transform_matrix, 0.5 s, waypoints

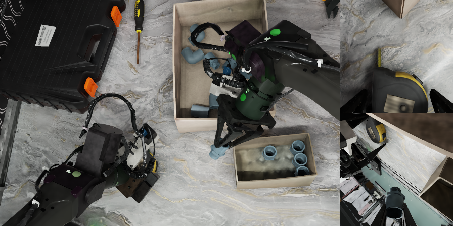R 214 11 151, -49 50 -71, 14 -76 -63, 22. L 193 203 23, 35 -30 -89, -66 -75 0, 94. Camera -1 -5 868, 35 16 -92, 6 -99 -15
right matrix: 0.859 0.138 -0.493 0.214 0.408 -0.764 0.499 0.011 -0.308 -0.630 -0.713 0.151; gripper: 0.022
left matrix: 0.671 -0.656 0.346 0.193 -0.582 -0.754 -0.303 0.203 0.459 0.002 -0.888 0.023; gripper: 0.094

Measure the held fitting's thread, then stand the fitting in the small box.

right matrix: 0.860 0.137 -0.493 0.214 0.407 -0.765 0.499 0.011 -0.309 -0.629 -0.713 0.151; gripper: 0.012
left matrix: 0.677 -0.648 0.349 0.194 -0.578 -0.761 -0.293 0.205 0.455 -0.004 -0.890 0.023; gripper: 0.091
